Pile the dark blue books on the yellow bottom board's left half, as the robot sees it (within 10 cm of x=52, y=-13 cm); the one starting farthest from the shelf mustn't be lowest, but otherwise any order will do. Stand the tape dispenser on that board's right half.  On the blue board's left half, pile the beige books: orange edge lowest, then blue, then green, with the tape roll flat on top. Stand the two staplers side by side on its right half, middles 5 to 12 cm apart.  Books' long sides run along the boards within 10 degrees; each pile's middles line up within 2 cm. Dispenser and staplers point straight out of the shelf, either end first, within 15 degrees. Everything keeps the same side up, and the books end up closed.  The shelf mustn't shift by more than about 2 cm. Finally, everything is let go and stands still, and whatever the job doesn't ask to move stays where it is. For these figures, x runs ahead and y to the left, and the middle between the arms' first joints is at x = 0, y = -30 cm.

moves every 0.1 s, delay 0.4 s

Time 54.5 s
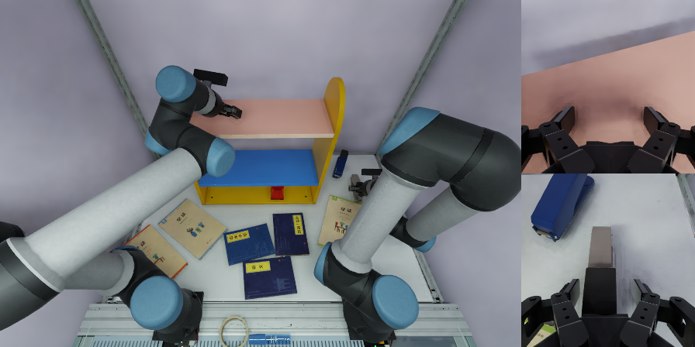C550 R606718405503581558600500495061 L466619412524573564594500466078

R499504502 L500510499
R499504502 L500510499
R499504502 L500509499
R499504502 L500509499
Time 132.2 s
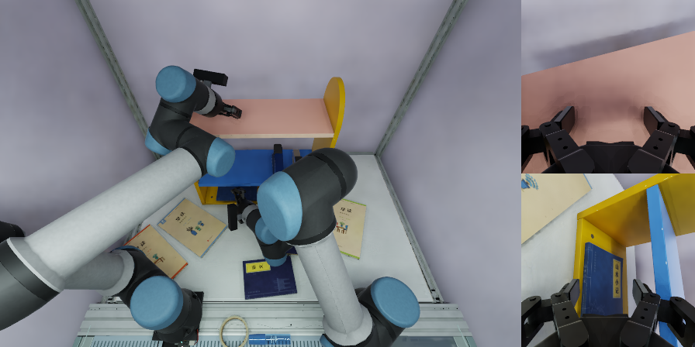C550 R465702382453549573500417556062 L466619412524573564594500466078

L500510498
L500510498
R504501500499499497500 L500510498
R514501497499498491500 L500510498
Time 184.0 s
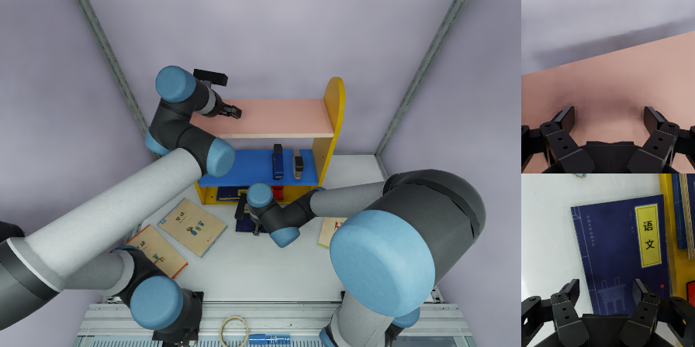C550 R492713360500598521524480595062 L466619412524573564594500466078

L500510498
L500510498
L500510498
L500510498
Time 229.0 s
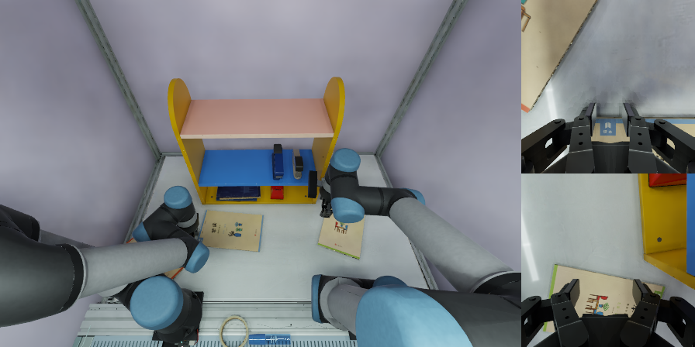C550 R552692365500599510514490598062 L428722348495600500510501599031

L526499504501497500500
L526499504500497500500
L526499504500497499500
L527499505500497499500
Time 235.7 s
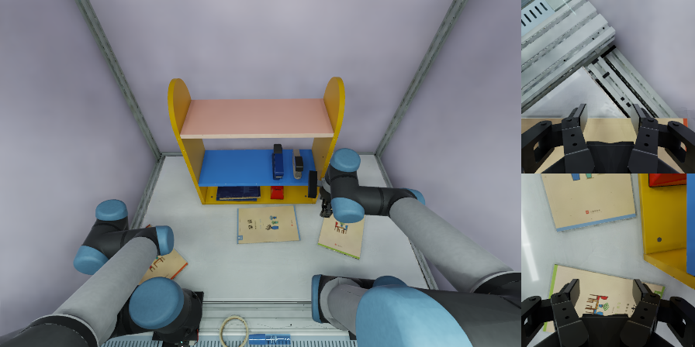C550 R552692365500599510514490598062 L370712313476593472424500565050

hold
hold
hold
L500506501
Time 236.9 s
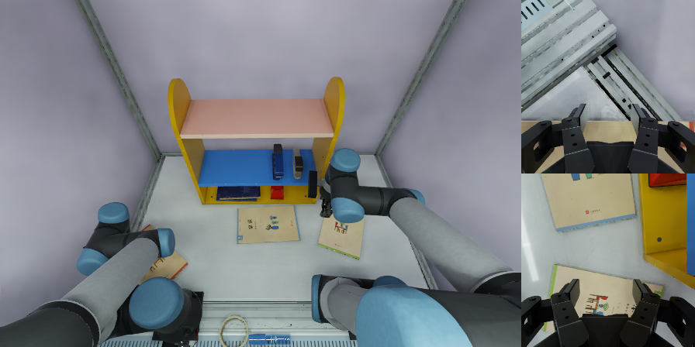C550 R552692365500599510514490598062 L370716312475593472424500565050

L500510499
L500509499
L501506501
L503504504
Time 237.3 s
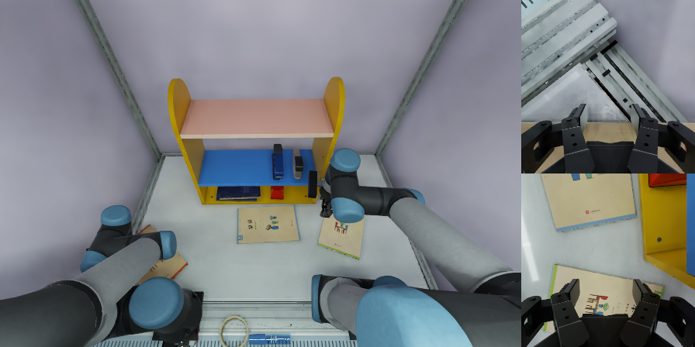C550 R552692365500599510514490598062 L370720312475593472424500565050

L507503508
L511502512
L510501511
L513500513
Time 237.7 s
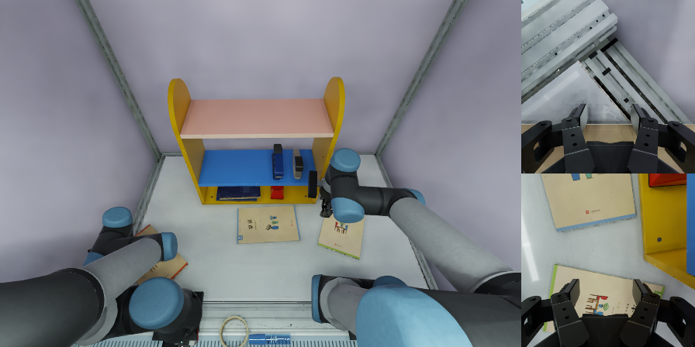C550 R552692365500599510514490598062 L370722312475593472424500565050

L514500514
L512499512
L514499513
L515499514500499500500
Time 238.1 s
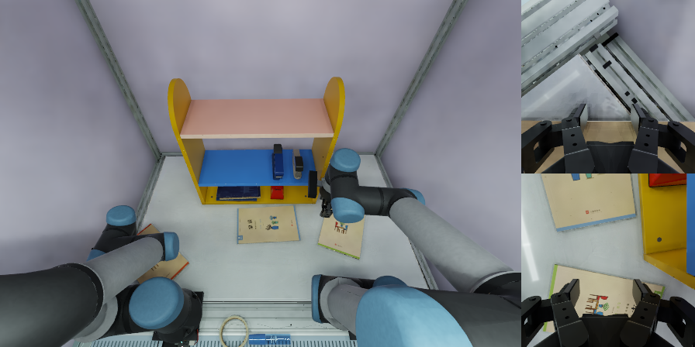C550 R552692365500599510514490598062 L372722314475593471424500565050

L513499512
L514499513500498499500
L516499513500497499500
L513500511
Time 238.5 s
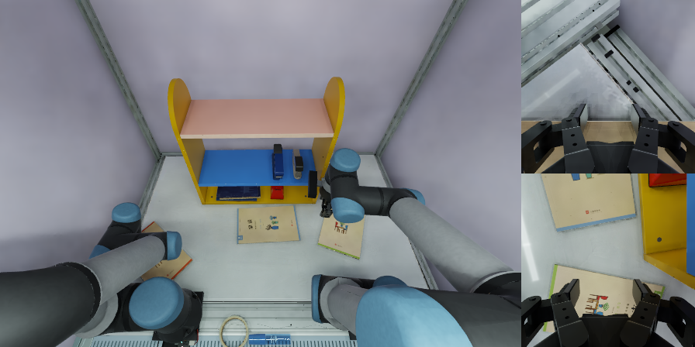C550 R552692365500599510514490598062 L375722317475592471424500565050

L515500512501497500500
L517500513501497500500
L514499511
L515499512500497500500
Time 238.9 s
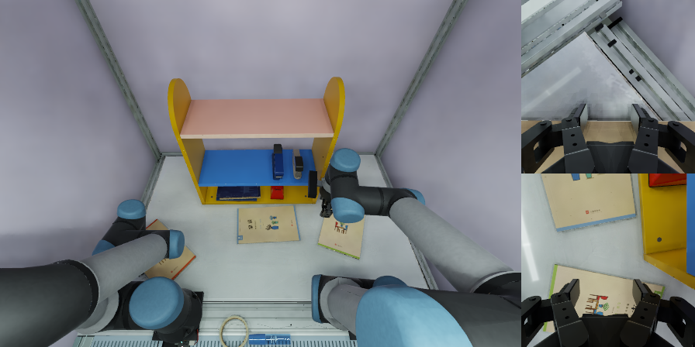C550 R552692365500599510514490598062 L378722319476592470423500564050

L517499512500496500500
L514499510500497500500
L515499512500497500500
L516499513500496500500
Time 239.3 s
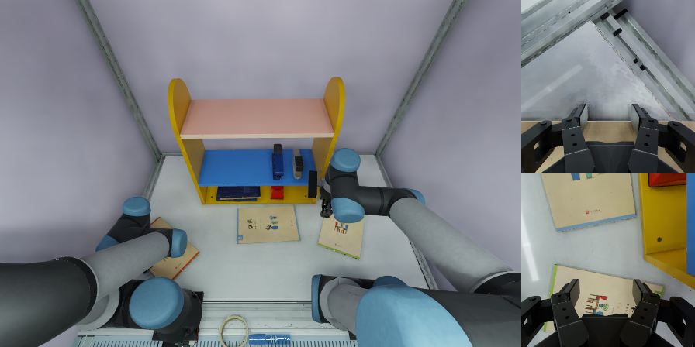C550 R552692365500599510514490598062 L382722322477593470422500562050

L513499511500497499500
L515499512500497499500
L516499513500496499500
L514499511
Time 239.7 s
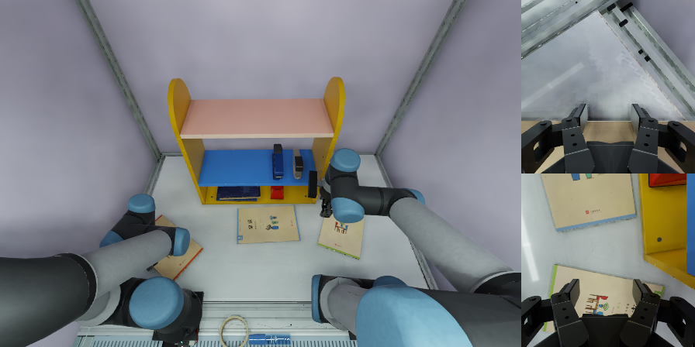C550 R552692365500599510514490598062 L385722324477592470420500560050

L515500512501497500500
L516500514501497500500
L513500512
L515499513500497500500
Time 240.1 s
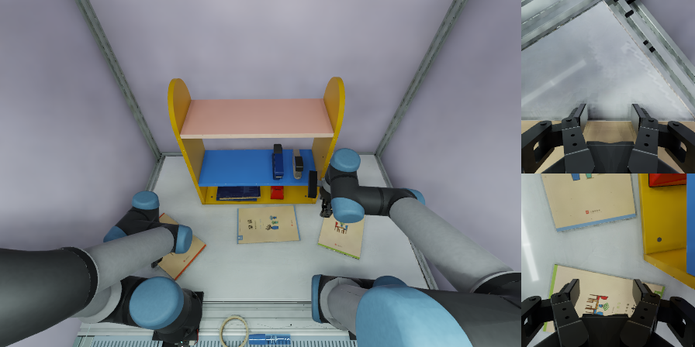C550 R552692365500599510514490598062 L388722326479593469418500558050

L516499514500496500500
L514499512500497500500
L515499513500496500500
L516499514500496500500
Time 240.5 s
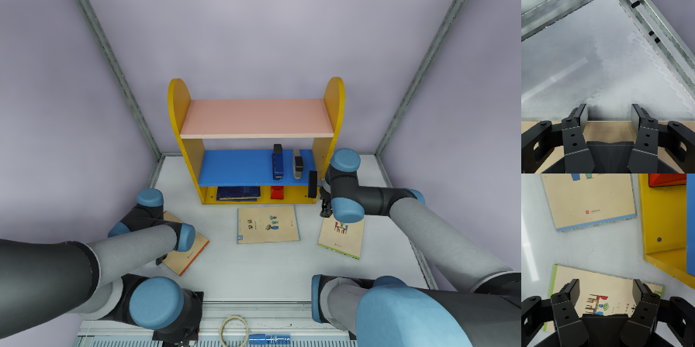C550 R552692365500599510514490598062 L392722328479593469417500556050

L513499512500497500500
L515499513500497500500
L516500514500496499500
L513500512501497499500
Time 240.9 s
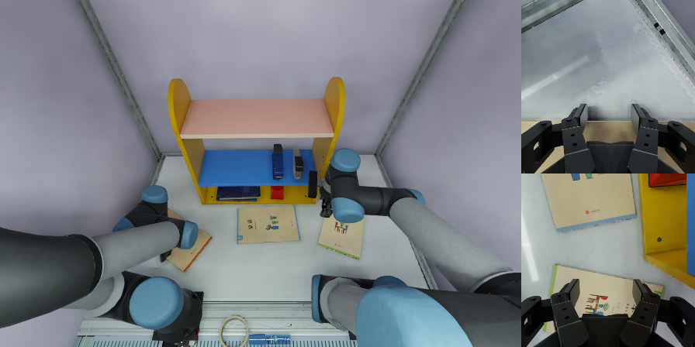C550 R552692365500599510514490598062 L395722331480592468415500553050

L515500514501496499500
L516499515501496500500
L513499513500497500500
L515499514500496500500
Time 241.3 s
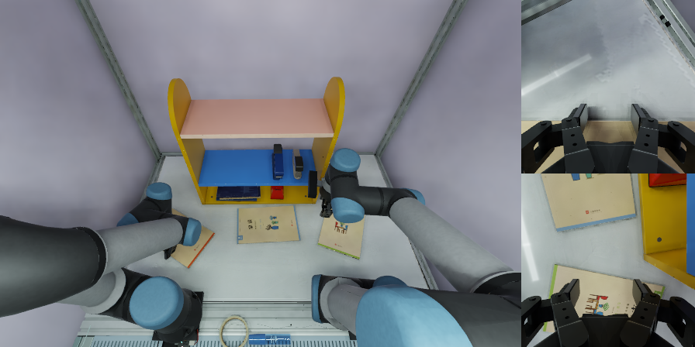C550 R552692365500599510514490598062 L398722333481592467414500551050

L516499514500496500500
L513500512500496500500
L515500513500496500500
L516500514500496500500
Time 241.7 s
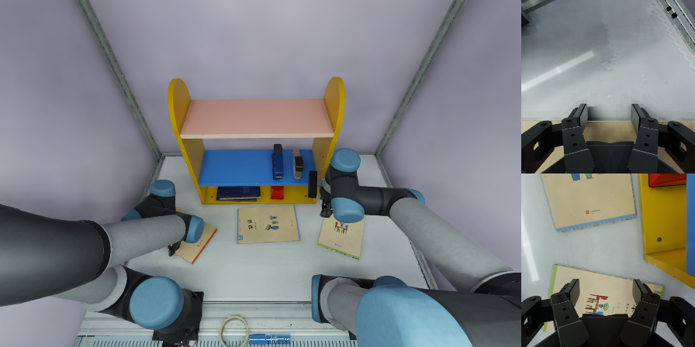C550 R552692365500599510514490598062 L401722336482593467412500548050

L513499512501496499500
L515499514501496499500
L516499515501495499500
L513499513500496500500
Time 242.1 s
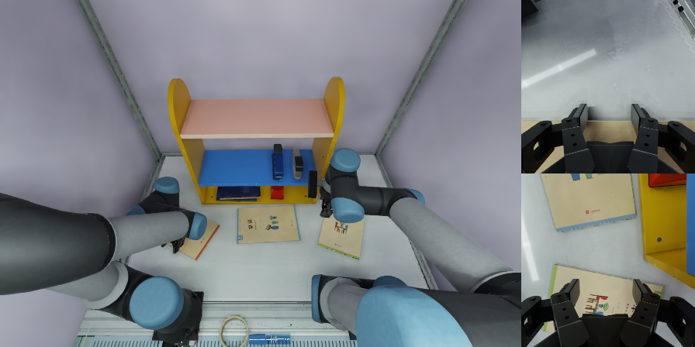C550 R552692365500599510514490598062 L404722338483592466411500545050

L514500514500496500500
L515500515500496500500
L513500513500497500500
L514500514500497500500
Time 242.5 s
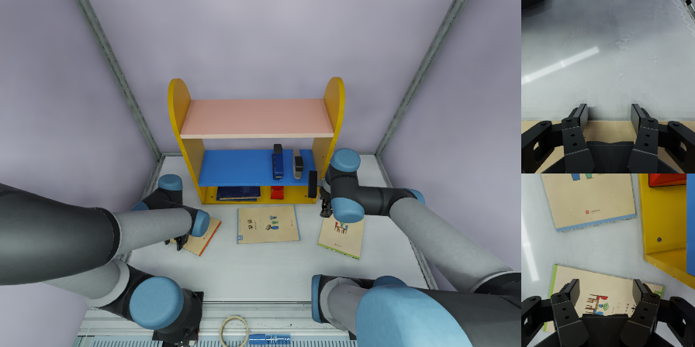C550 R552692365500599510514490598062 L408722341484593466409500542050

L515499515500497500500
L513499513
L509495509
L505490504
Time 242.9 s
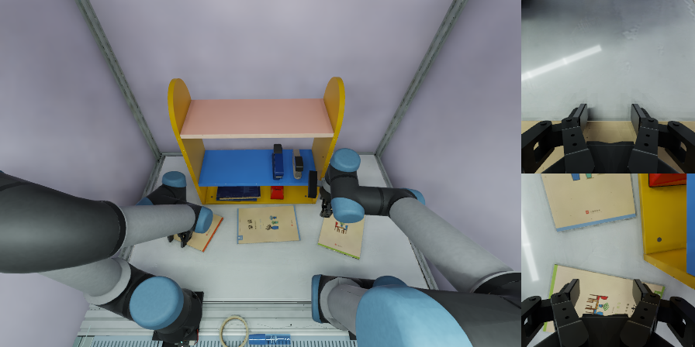C550 R552692365500599510514490598062 L411722344485592465408500539050

L502473499
L500456496
L500460496
L500468498
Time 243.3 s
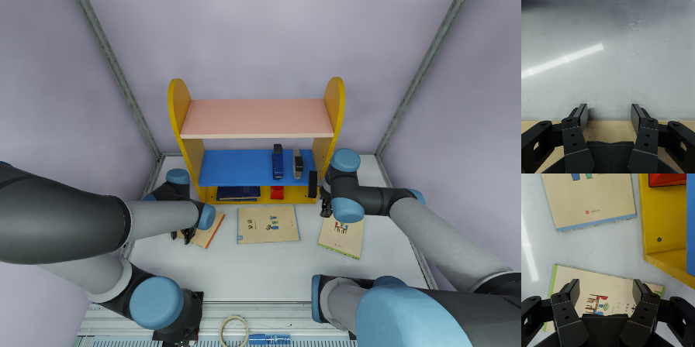C550 R552692365500599510514490598062 L413722346485592465407500538050

L500480499
L501489501
L501494502
L501497502
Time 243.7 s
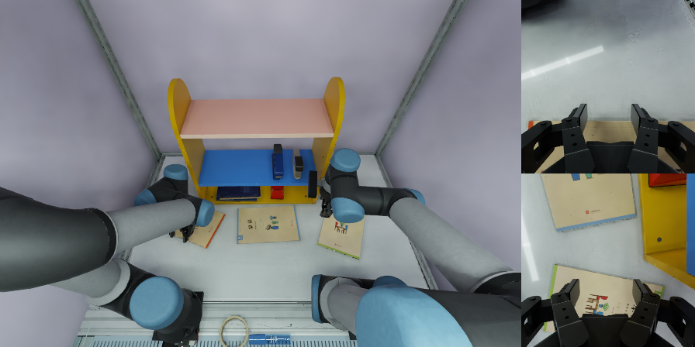C550 R552692365500599510514490598062 L413714345485592464407500538050

L501498502
L501499502
hold
hold
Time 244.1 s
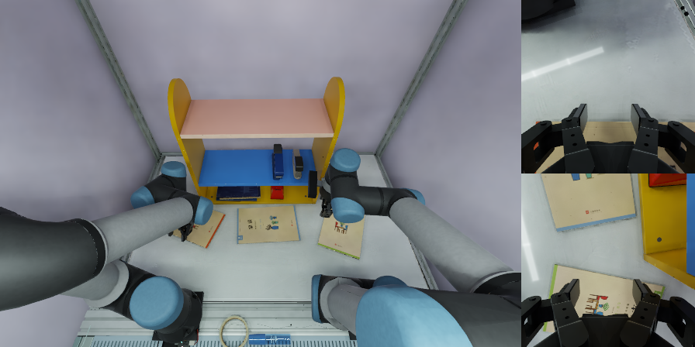C550 R552692365500599510514490598062 L413711345485592464407500538050

hold
hold
hold
L498501501501500499500
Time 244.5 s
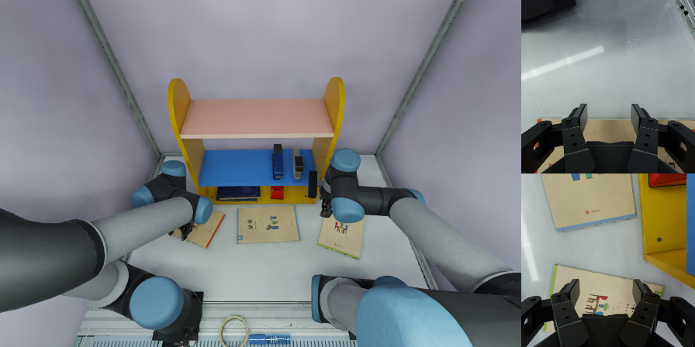C550 R552692365500599510514490598062 L413711345486592465407500537050

L493502507503501497500
L484503515506503494500
L473503524509506491500
L461503531513508489500
L449501537516511489500
L438499539519512490500
L430497537520513493500
